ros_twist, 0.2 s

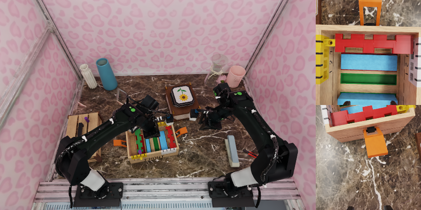R 246 -174 188, -1 47 -88, 100 0 -1, 29. L 229 35 162, 8 -41 -91, -98 -19 0, 38. Camera -136 20 940, 55 1 -83, -1 -100 -2

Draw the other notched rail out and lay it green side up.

right_twist: {linear: {x: -0.004, y: -0.001, z: -0.002}, angular: {x: 0.00, y: 0.02, z: 0.00}}
right_gripper: {position: 0.030}
left_twist: {linear: {x: 0.006, y: -0.029, z: -0.061}, angular: {x: 0.00, y: 0.00, z: 0.00}}
left_gripper: {position: 0.038}
